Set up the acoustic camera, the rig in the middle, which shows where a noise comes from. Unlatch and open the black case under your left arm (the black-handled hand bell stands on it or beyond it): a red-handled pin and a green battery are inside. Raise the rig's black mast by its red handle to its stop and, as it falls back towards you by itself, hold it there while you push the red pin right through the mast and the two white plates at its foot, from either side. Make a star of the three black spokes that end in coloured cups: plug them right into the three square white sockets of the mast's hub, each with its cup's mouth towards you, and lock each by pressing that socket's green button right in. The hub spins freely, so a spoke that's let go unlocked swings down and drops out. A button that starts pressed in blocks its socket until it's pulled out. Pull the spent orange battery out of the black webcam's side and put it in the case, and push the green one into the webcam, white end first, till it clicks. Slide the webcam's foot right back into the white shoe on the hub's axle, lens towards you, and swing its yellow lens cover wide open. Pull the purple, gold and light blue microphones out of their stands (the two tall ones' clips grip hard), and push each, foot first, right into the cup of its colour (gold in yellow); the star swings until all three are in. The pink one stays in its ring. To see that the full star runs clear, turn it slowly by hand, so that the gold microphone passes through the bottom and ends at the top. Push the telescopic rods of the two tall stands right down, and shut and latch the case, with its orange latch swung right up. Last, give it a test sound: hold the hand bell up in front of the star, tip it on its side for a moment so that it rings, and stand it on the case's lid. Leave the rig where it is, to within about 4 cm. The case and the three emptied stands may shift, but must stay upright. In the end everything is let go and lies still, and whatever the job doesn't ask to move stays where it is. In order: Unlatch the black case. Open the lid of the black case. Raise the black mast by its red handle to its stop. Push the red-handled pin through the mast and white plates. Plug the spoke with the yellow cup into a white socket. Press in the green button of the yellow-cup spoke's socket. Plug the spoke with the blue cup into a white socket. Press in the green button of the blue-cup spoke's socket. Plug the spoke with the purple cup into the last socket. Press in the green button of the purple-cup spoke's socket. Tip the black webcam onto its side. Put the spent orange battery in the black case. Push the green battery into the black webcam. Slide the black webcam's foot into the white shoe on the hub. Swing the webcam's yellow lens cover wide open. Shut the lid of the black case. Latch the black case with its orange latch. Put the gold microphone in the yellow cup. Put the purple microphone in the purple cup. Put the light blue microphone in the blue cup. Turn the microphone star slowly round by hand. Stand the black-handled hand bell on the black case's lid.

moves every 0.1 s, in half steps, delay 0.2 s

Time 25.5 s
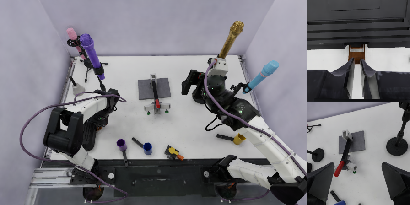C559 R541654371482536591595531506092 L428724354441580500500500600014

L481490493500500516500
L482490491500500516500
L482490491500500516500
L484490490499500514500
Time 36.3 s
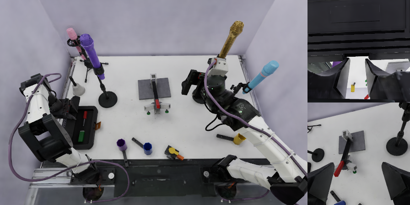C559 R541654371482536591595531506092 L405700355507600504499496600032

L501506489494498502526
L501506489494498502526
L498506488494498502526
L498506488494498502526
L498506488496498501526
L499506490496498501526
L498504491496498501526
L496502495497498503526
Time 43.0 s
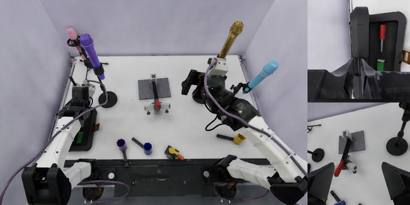C559 R541654371482536591595531506092 L406695360452568556582558501014

hold
hold
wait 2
L502502499499500498540
L502502499499500498540
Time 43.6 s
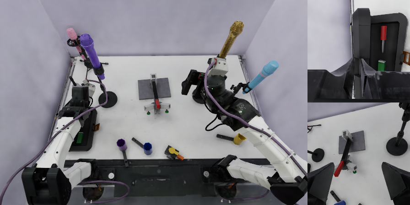C559 R541654371482536591595531506092 L406695360451567556581558501014

L502502499499500498535
L502502499499500498508
L502502499499500498505
hold
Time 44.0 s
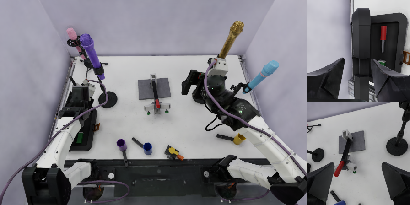C559 R541654371482536591595531506092 L406695360451567556581558501058

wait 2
L500518506499498508500
L496532514499498517500
L488542523500498518500
L478538529502496514500
L472522534506496510500
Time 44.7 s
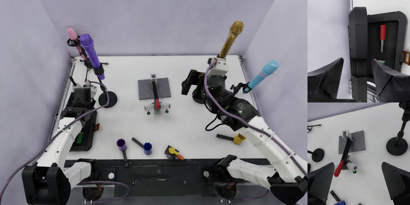C559 R541654371482536591595531506092 L407700360450567554579561498059

L477504532509496508500
L476504528508496506500
L478506524505498506500
L477510519502498506500
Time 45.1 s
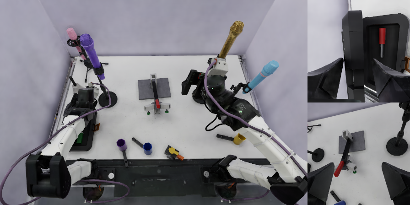C559 R541654371482536591595531506092 L405703364448565555578563499059

L477512517
L479512518
L480514520
L483512517
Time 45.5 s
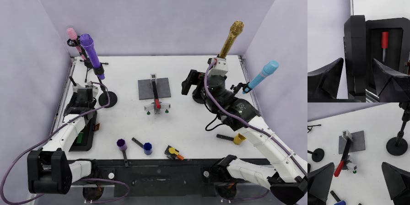C559 R541654371482536591595531506092 L403704365446564555577564500059

L489510515
L493506511
L495506510
L496506508
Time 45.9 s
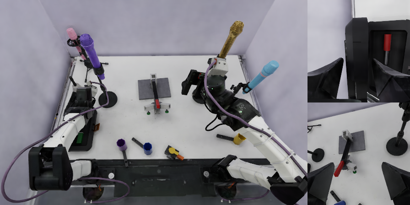C559 R541654371482536591595531506092 L401705367445563555576565501059

L495508507
L495506507
L498504504
L500502503
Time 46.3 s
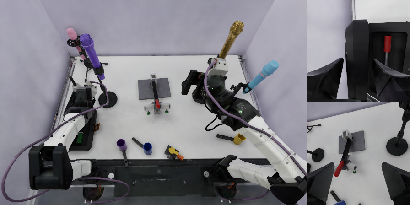C559 R541654371482536591595531506092 L401706367445563555576565501059

hold
hold
hold
hold
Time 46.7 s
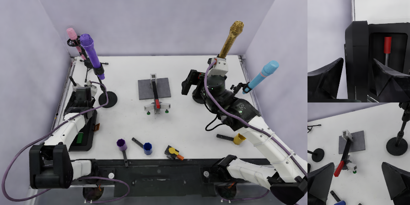C559 R541654371482536591595531506092 L401706368446563555576565501059

L500500500500500500460
L500500500500500500460
L500500500500500500460
L502502499502500499463
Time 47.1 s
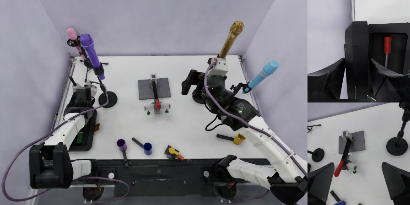C559 R541654371482536591595531506092 L401706368445563555575566500038

L502502499502500499463
L502502499502500499463
L489494499500500484490
L477488498501500470490
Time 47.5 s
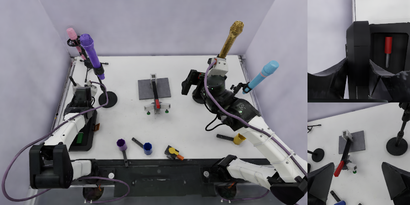C559 R541654371482536591595531506092 L401706368445563555575566500038

L465482498501500457490
L466482494500502450490
L475488495497506447490
L479492494495510447490
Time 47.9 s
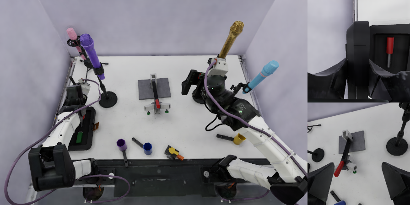C559 R541654371482536591595531506092 L394703368453568556584554505037

L479494497493510445490
L480498498493512445490
L496502498495512460490
L499504496493512464490
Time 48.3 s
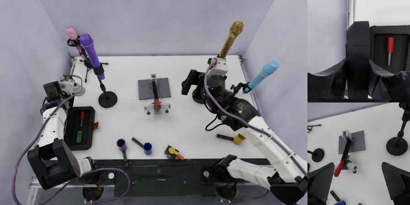C559 R541654371482536591595531506092 L387701368470577557594532508037

L502506496494512465490
L499506496493514464490
L506506498495512470490
L510506497495512475490
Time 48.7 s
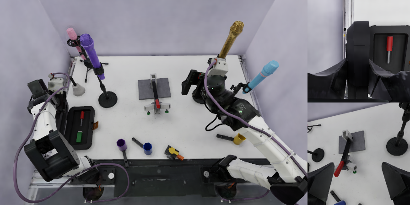C559 R541654371482536591595531506092 L382701368481580557598518508037

L510508497495512475490
L507508496495512473490
L506508498495512470490
L509508498495512473490
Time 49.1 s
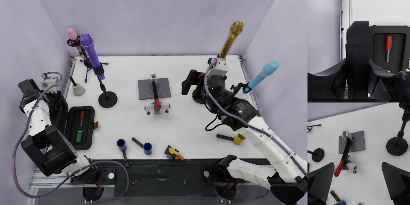C559 R541654371482536591595531506092 L380701368488581557599509507037

L514508498495512478490
L519508497494512484490
L521508498495510488490
L523508496495510488490
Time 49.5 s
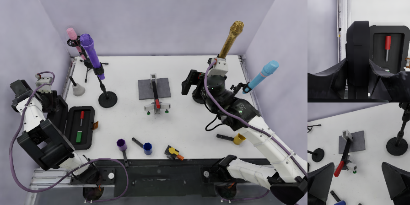C559 R541654371482536591595531506092 L378701368495581558600502507037

L523506496495510488490
L523506496495510488490
L523506496495510488490
L522506495495506491490
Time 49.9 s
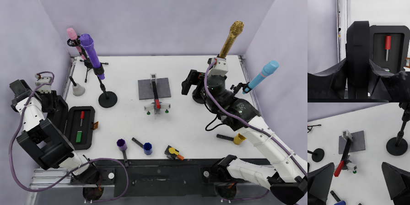C559 R541654371482536591595531506092 L378701368496582558600501505037

L518506493496504493490
L514506491496500493490
L510504494496500495490
L508504494
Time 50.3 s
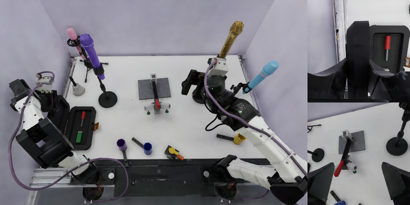C559 R541654371482536591595531506092 L379701368499582558600500502037

L508504494
L506504495
L505504493
L503504495
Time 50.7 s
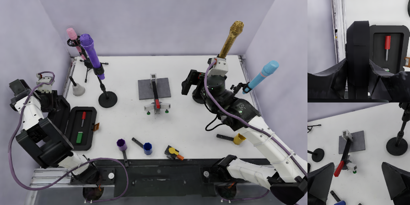C559 R541654371482536591595531506092 L379701368500582557600499501037

L503504495
L503504495
L503504495
L503504495
L503504495
L503504495
L503504495
L503504495
L503504495
L503504497
L503504497
L502504496
R500500500500500500460 L502504496499498498515
R500500500500500500460 L503504497499498498515
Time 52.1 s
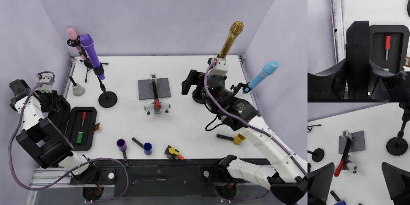C559 R541654371482536591595531506092 L380701368500582557600498502037

R500500500500500500468 L503504497499498498515
L488494510505502506500
L474482525513502512500
L471480527516504516500
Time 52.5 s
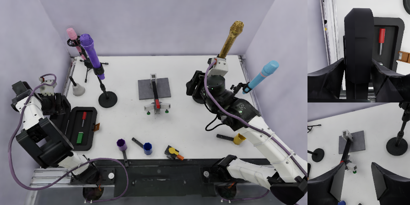C559 R541654371482536591595531506051 L384704364506586551599491504051

L471480527514504514500
L471480527514502514500
R474514494503500495500 L472470516514502514500
R448528489508500491500 L475458505513504512500
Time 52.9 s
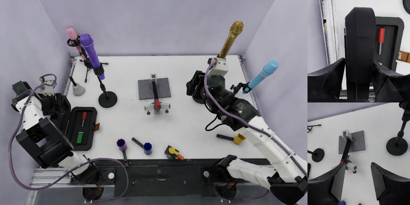C559 R541654371482536591595531506051 L384704364505586552600491504051

R429542484511500485500 L482450494509504511500
R447536493509504489500 L485450492508502509500
R460538499514510491500 L494438484508500509500
R466538500518512493500 L505430475506500508500
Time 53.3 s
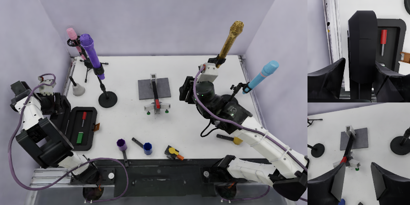C559 R531661366479537591596524513051 L382702364504585553600494503051

R455552493521512490500 L510420468506500508500
R462540495516508491500 L508428475508500506500
R465538498518510493500 L529432473505500506500
R466534497520510493500 L549438469
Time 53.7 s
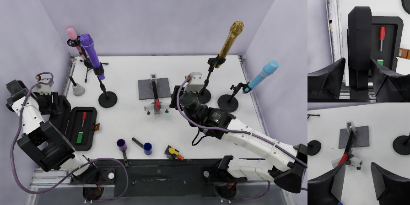C559 R523669364481533592598517514051 L383695361502584554600495503051

R457546492523510491500 L570432465501498504500
R463542490518506490500 L558440469
R466542494518508490500 L561452464500492503500
R469538495520510493500 L561464454496488501500
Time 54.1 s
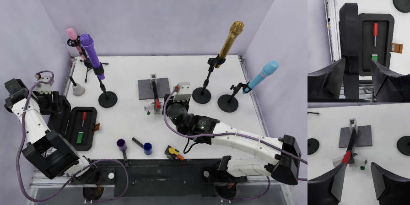C559 R516678362483528595598511515051 L391688358503583556600497500051

R458550488521508490500 L571468448493486501500
R467544489518506490500 L558478454493488501500
R477548491516508491500 L550506445493486501500
R486548493517510496500 L542534438490484501500
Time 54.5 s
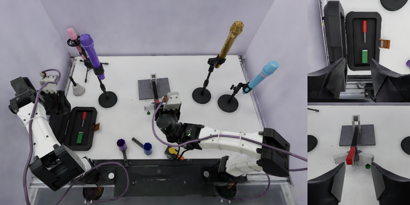C559 R509686360484522596599504515051 L401682354502583556600497501051

R483564489517508496500 L548554430488484502500
R488554489515506496500 L534534448493486504500
R496526495512506498500 L516542463497486505500
R503492500510506505500 L498560476497486505500
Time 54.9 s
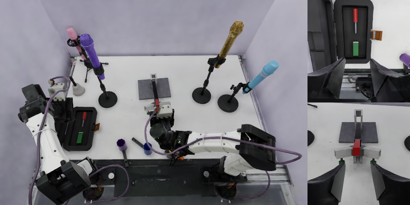C559 R505697358486518597599498514051 L409688345501585553600496504051

R506482500507506505500 L496584480497488505500
R507492499504506502500 L491560489501490507500
R509496498 L481540505508492509500
R509496498 L474528516510492512500
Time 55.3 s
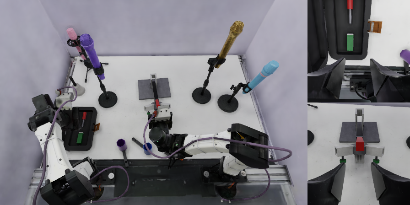C559 R505697359487515598599500513051 L411700340501588548600494508051

R506498498 L474534516508492509500
R504500499 L476532512506494508500
L475522513508494509500
L475518513508494509500
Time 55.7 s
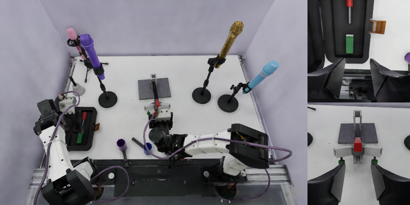C559 R506696359489513599599500511051 L411705341500587549600495508051

L478516511506494508500
L479516510504494507500
L480516507504494507500
L480518507502496506500
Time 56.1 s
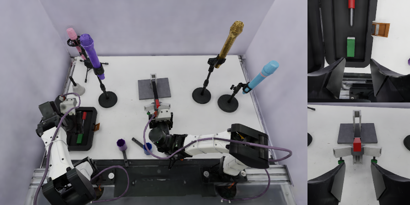C559 R506696359489513599599500511051 L409708342499586550600496509051

L481514505502496506500
L483508504502496506500
L484504506502496506500
L487502503502496506500
